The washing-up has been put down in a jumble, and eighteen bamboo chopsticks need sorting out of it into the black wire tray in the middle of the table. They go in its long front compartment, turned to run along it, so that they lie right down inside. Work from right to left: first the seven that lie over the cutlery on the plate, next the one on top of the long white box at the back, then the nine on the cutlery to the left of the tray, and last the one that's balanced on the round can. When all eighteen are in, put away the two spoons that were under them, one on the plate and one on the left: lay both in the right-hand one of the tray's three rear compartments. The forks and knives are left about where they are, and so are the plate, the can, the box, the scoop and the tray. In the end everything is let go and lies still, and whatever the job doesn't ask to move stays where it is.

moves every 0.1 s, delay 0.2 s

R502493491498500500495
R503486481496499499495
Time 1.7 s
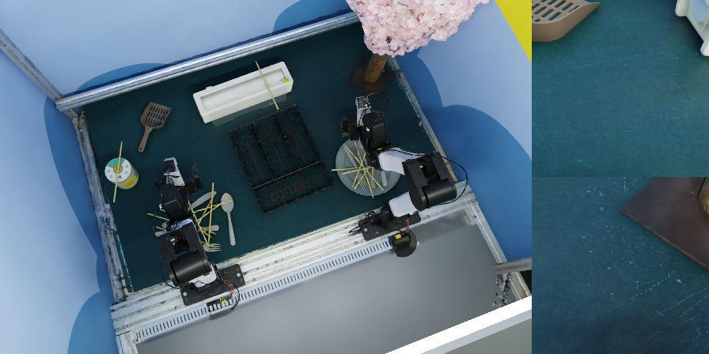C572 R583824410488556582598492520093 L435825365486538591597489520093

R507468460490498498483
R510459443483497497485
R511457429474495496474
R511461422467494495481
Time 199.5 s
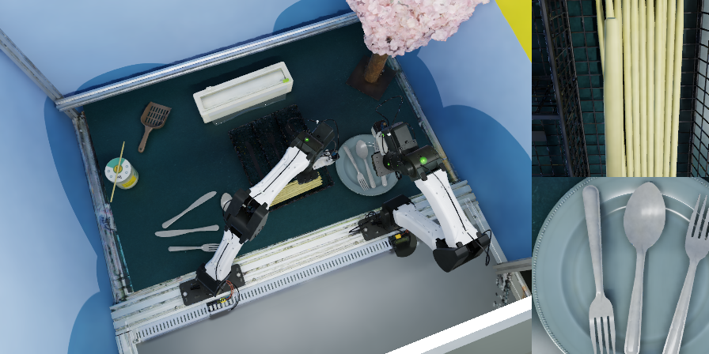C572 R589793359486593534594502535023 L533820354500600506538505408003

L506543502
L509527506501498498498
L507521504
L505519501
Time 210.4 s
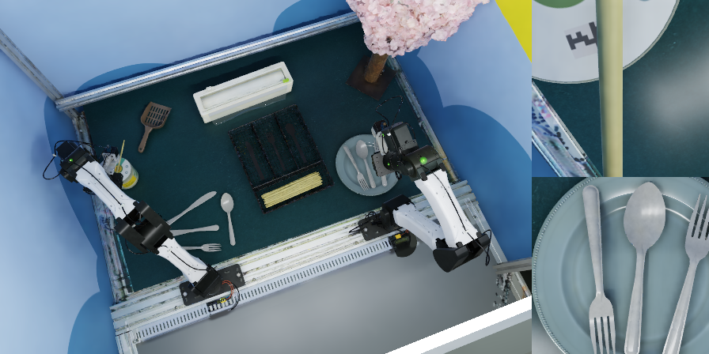C572 R589793359486593534594502535023 L389812337499600499600501493003

L501492500
L500495500
hold
hold
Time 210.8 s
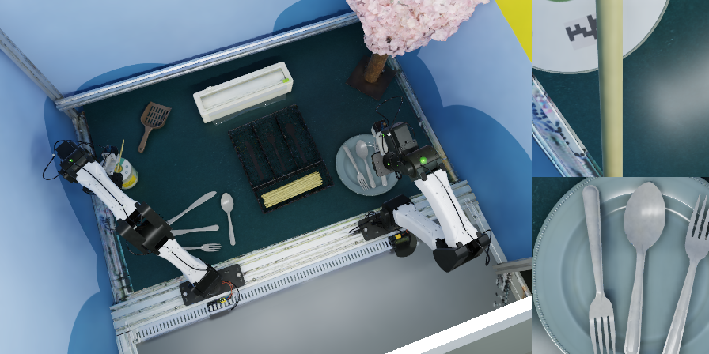C572 R589793359486593534594502535023 L389810336497600500600503493003

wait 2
L511502501501502500498
L522503501500503500498
L548504502500509500498
L568504506501514501498
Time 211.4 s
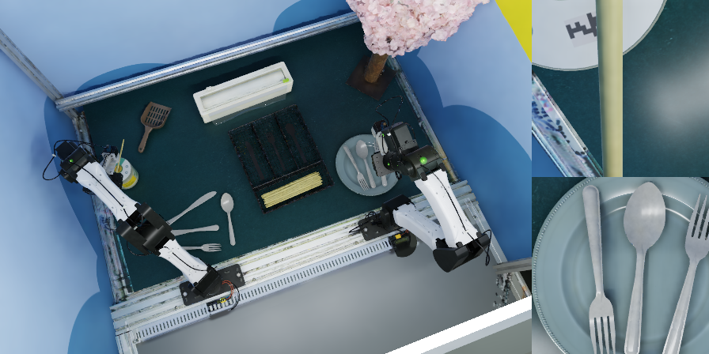C572 R589793359486593534594502535023 L390810336497600500600503493003

L582505510502518501498
L583505511502520502498
L580508510502520501498
L580511509501521501498
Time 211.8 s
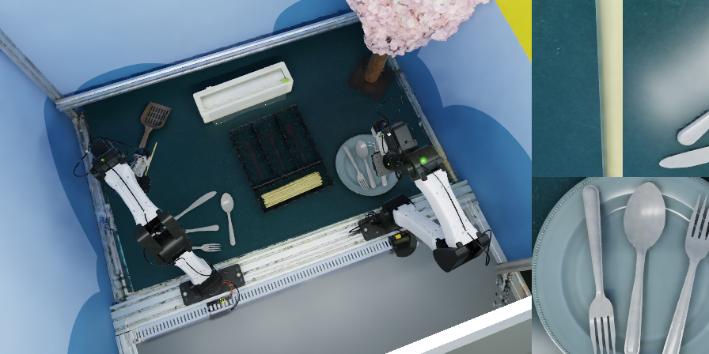C572 R589793359486593534594502535023 L413810335498600500597501476003

L580512507501522500498
L581511506501522500498
L581510505501522500498
L582511505500522500498
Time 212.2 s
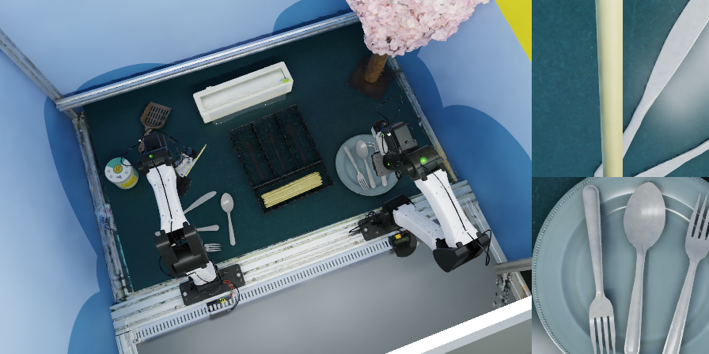C572 R589793359486593534594502535023 L441811338498600501587502450003

L583511504500521500498
L583512503499520501498
L582513503499518501498
L582515505498517501498
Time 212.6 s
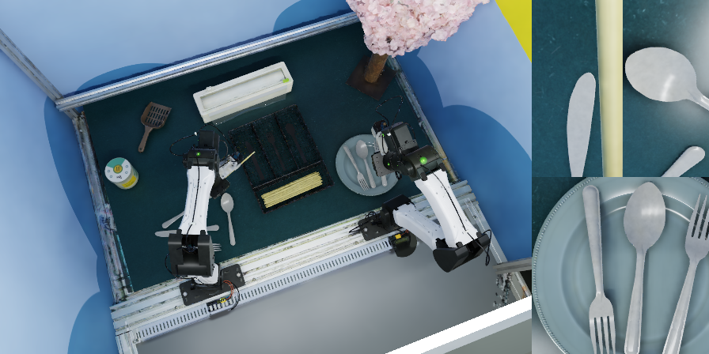C572 R589793359486593534594502535023 L469811340499600504568504427003

L581515508499515501498
L581516508500514501498
L566529506500509501498
L552542504500505502498
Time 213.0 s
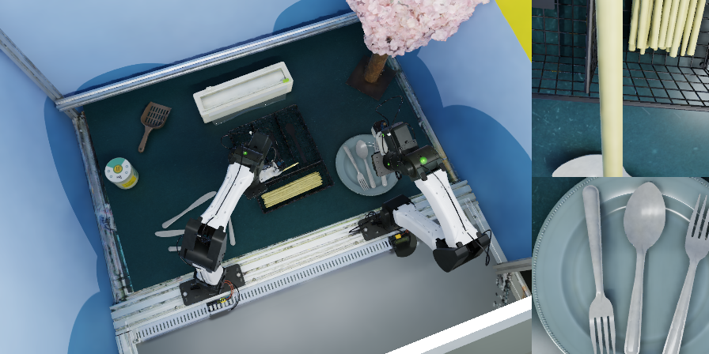C572 R589793359486593534594502535023 L497813341500600503548503412003

L528555502
L513563502
L504556501
L504546503
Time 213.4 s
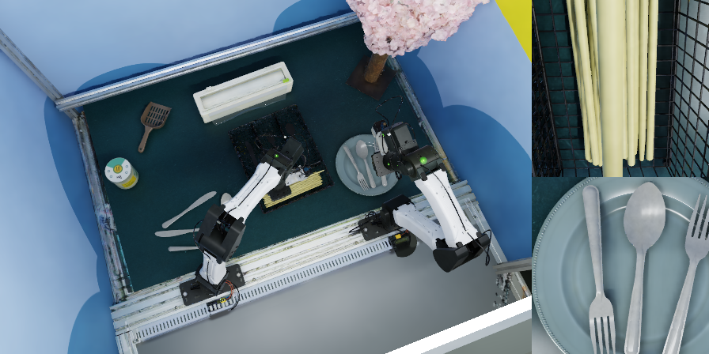C572 R589793359486593534594502535023 L513823341500600503540503409003

L506530505
L505521503
L503517500
L500517497
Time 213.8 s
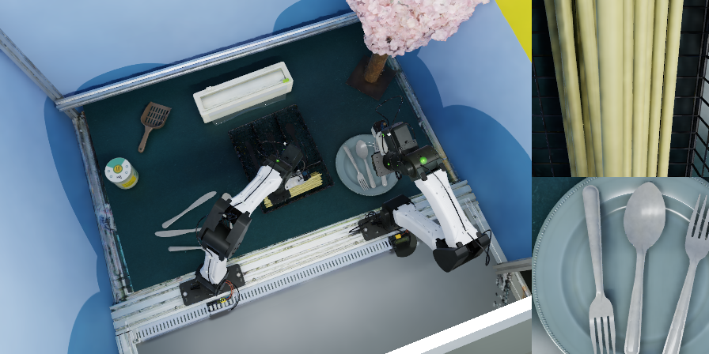C572 R589793359486593534594502535023 L513833342500600504542504409003

L499517495498499502498
L499517495497499503498
L499514495497500502498
L501508498
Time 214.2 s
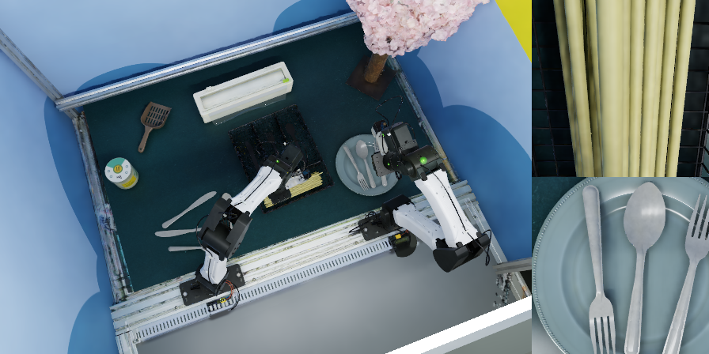C572 R589793359486593534594502535023 L513834342500600505542504409003

L500502499
hold
hold
hold
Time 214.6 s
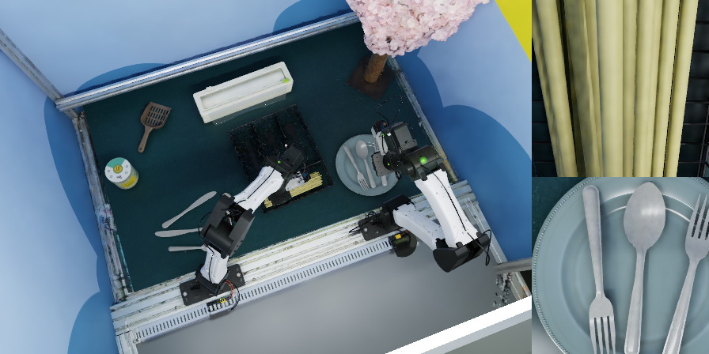C572 R589793359486593534594502535023 L513837342499600503542503409003

L500500499500500500514
L500500499500500500513
L500500499500500500509
hold
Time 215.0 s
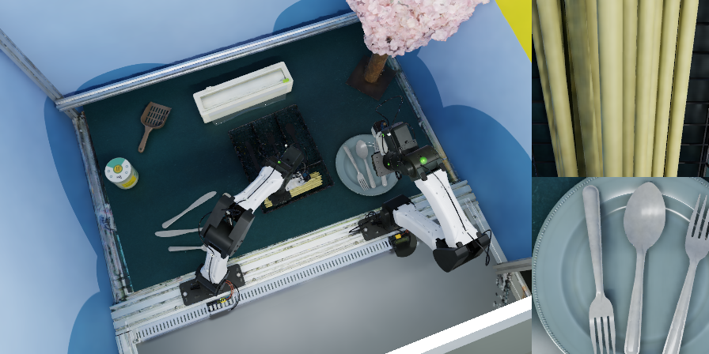C572 R589793359486593534594502535023 L513837342499600503542503409010

hold
hold
L500490500
L500481500
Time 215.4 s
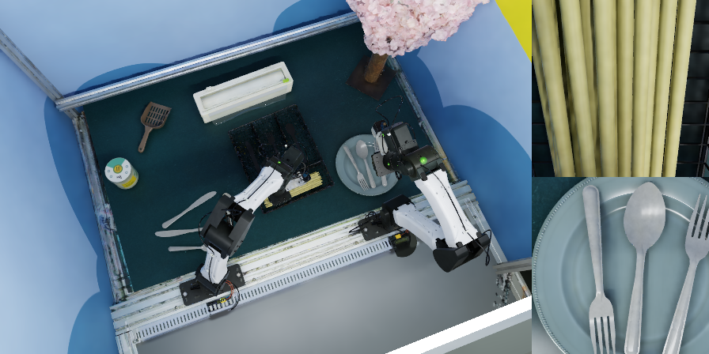C572 R589793359486593534594502535023 L513837341499600503542503409015

R500510504498500500500 L498457499503491501500
R501521507496501500500 L496434499506481501500
R502547515489504497500 L483425490511465500500
R502567521483505496500 L468427480515452500500
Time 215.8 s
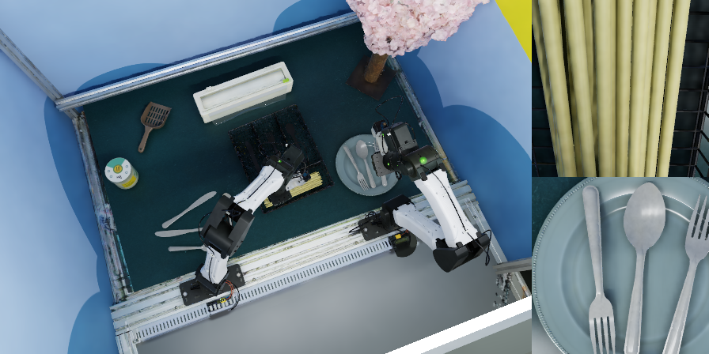C572 R589794359486593534594502535023 L513833341497600502545503411015

R501578527481506496500 L453445469515443500505
R501578531483506497500 L447462465514438499505
R497560527493503500500 L445473466515437497505
R495544522 L447474469517436495500
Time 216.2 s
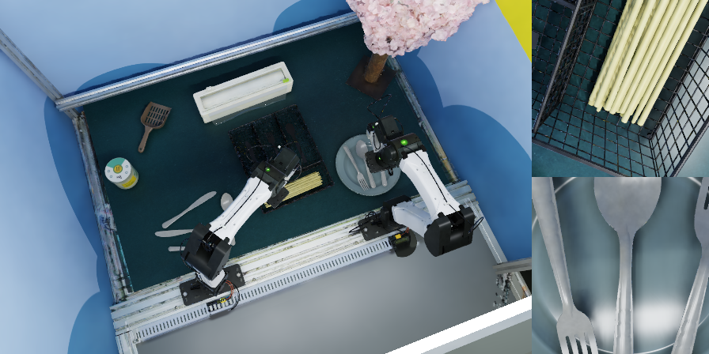C572 R591816364495599511596502527023 L505812335496599516579513439018

R495521516506499503500 L445471470520437492500
R497509511504499502500 L442469469521438490500
R498504506 L449474473517450491500
R500503501 L457480479512461494500
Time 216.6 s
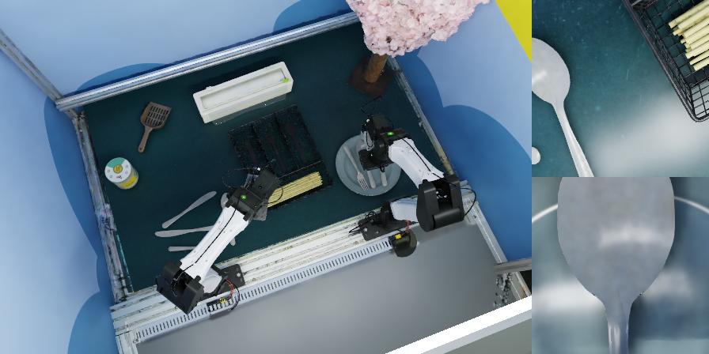C572 R591830369496600507597502525023 L490804323490595528599512497021

R501503498 L471490489506475498500
R501503497 L481497495502485501500
R501503497 L488499499501492502500
R501503497 L491499501501495503500
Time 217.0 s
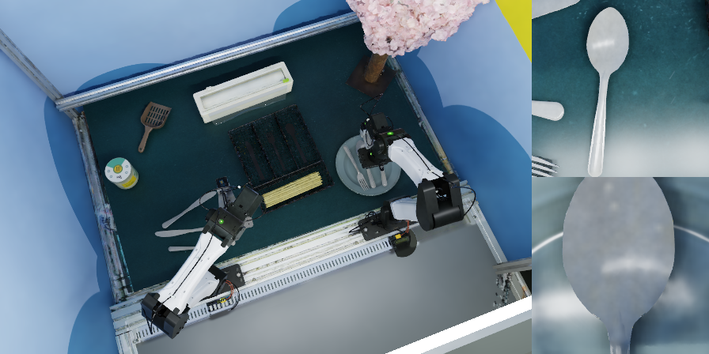C572 R590830371495599509597503525023 L481798316487593535595501532021

R501502497 L491499501502496503500
R500501498 L491498501502497503500
L493499501501498502500
L495498501
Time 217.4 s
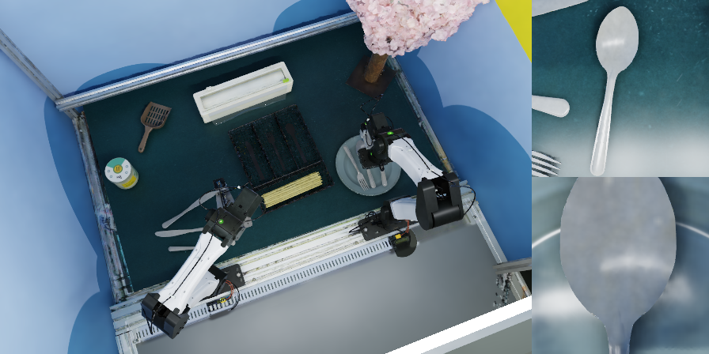C572 R591831370495600508597503525023 L479798316485593535593501536021

L498498500
hold
hold
hold
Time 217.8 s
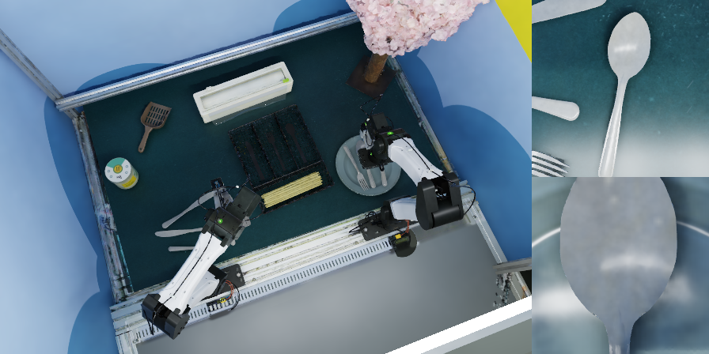C572 R591831370495600508597503525023 L478798316483592535593503538021

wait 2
R500505500
R499509501
R499513501
R498513504
R497510506
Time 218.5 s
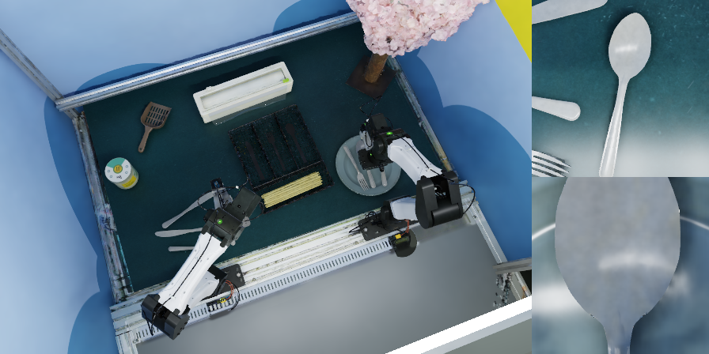C572 R591833370495600506597503525023 L478798316483592535592503538021

R497508507503501501500
R497504506503501501500
R498502505
R498500504502500501477
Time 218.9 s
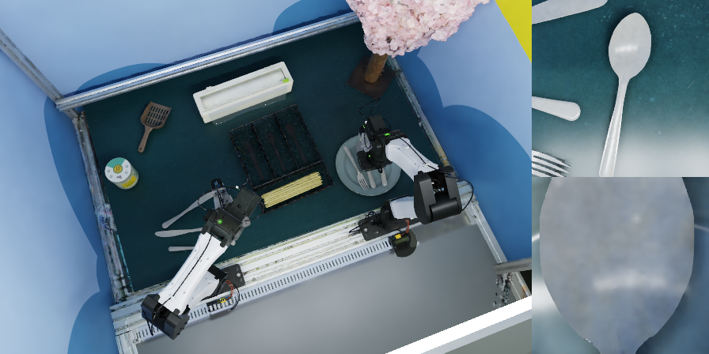C572 R591836370496600506597503525023 L478798316483592535593503538021

R498500503502500501477
R499500503502500500492
R499501502502500500492
R499500502501500500492
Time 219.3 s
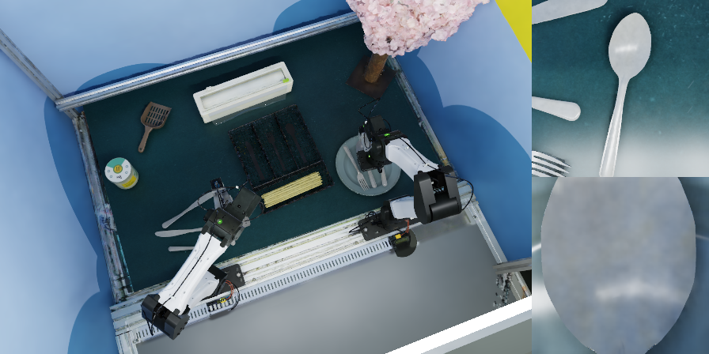C572 R591836370495600507597503525008 L478798316483592535593503538021

R499490501
R499479500
R499453501
R499429504
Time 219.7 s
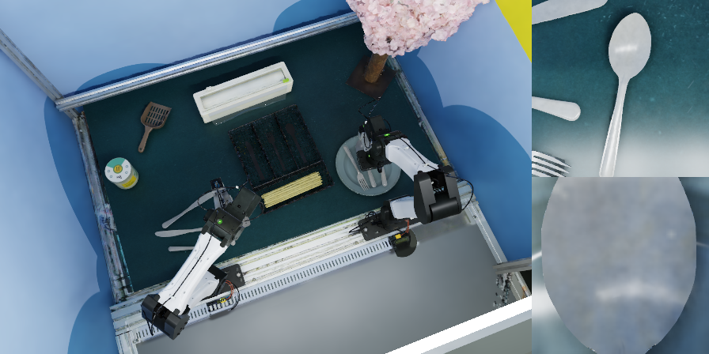C572 R590836370495600507597503525008 L478798316483592535593503538021

R500430503
R502446494
R505474485495500498492
R505488485494500498492
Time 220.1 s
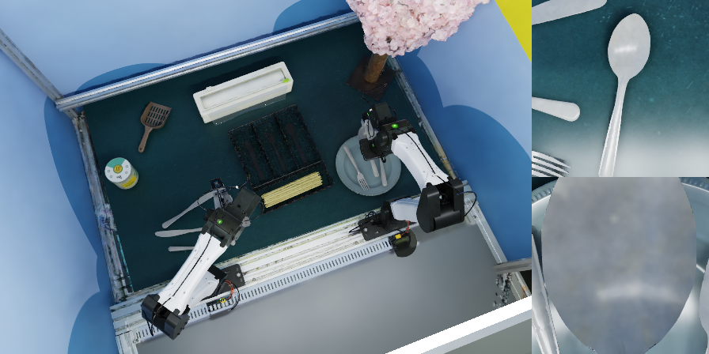C572 R589819375493599513597503525008 L478798316483592535593503538021

R503492491497500499492
R501491497
R500491501
R499491502
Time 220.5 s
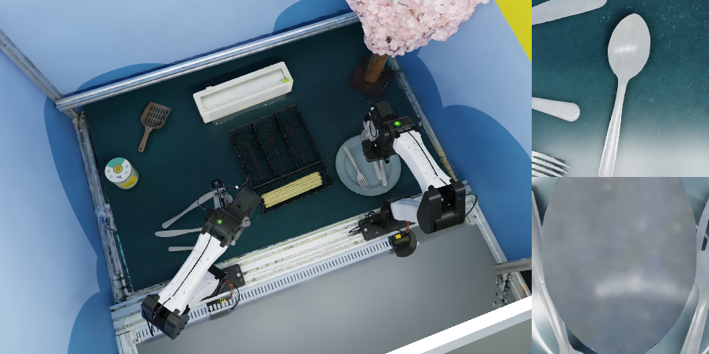C572 R590815371495600507597503525008 L478798316483592535593503538021

R499492503
R500494502
R500497501
hold
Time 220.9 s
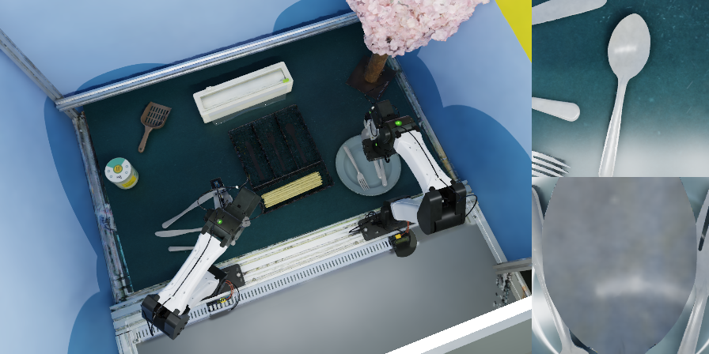C572 R590813371495600508597503525008 L478798316483592535593503538021

hold
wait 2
R489500505
R478500508
R453500518501497500492
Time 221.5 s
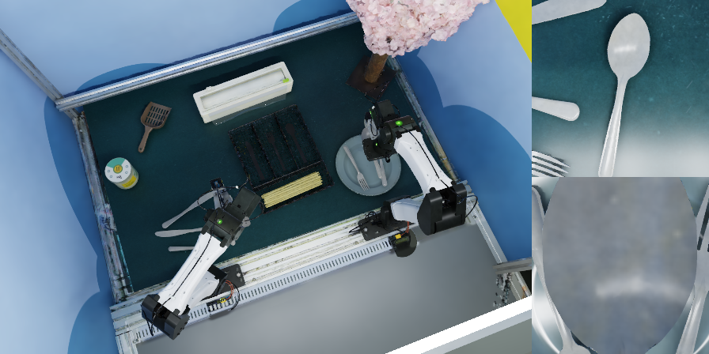C572 R590813371495600508597503525008 L478798316483592535593502538021

R435502525501497500492
R422502532503497501492
R420502536505498501492
R421502537505499501492
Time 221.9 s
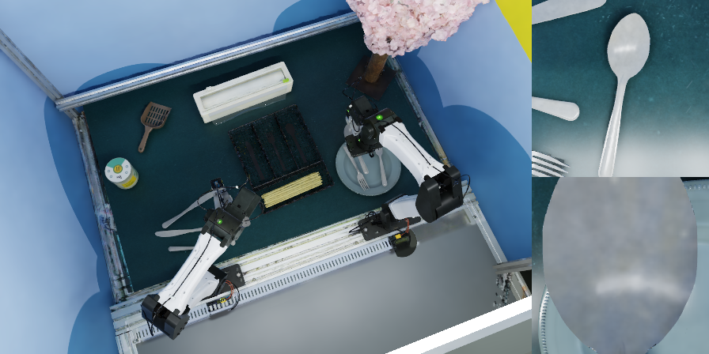C572 R577812374494600506595504532008 L478798316483592535593502538021

R421502536505498501492
R429509532504499500492
R437516527504499500492
R461534518
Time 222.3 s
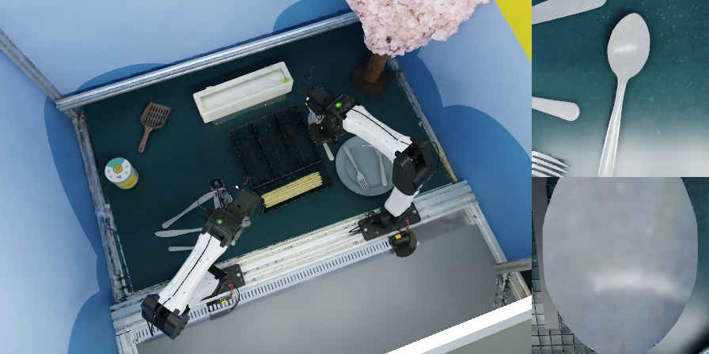C572 R546811386490599510591505540008 L478798316483592535593502538021

R479549511501502498492
R495556506501502498492
R501560503501502498492
R501551503
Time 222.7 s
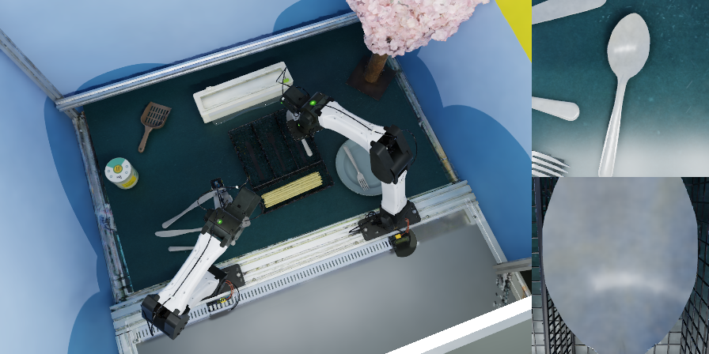C572 R532819391489599511591505541008 L478798316483592535593502538021

R499541505
R497526506503501499492
R499518505
R502515503
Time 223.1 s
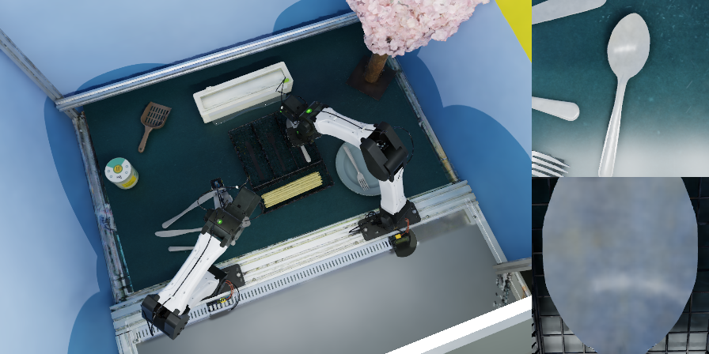C572 R532831390490599511591505541008 L478798316483592535593502538021

R503514501
R504514500
R504515499
R504513498
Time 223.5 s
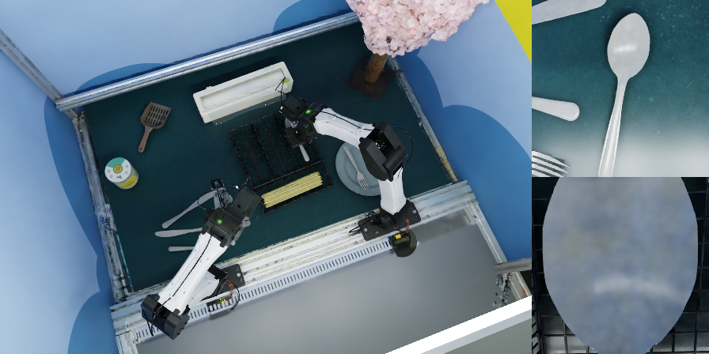C572 R531832391489599512591505541008 L478798316483592535593502538021

R504509498
R502504499
hold
hold
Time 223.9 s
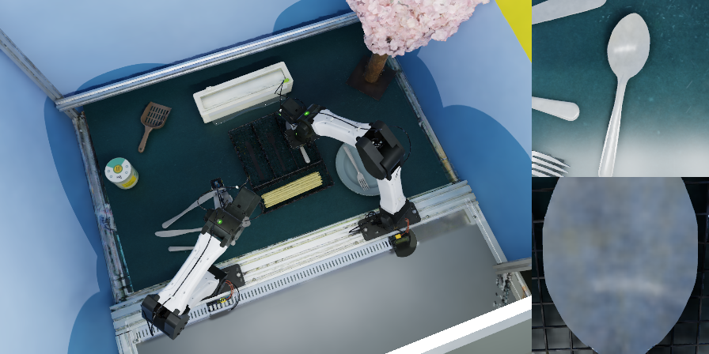C572 R532835391492599512592503540008 L478798316483592535593502538021

hold
hold
R500500499500500500514
R500500499500500500510
R500499499500500500508
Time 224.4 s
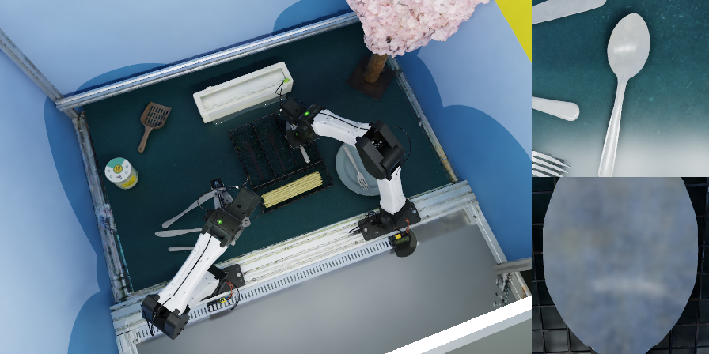C572 R532835391492599513592503540009 L478798316483592535593502538021

hold
hold
hold
hold
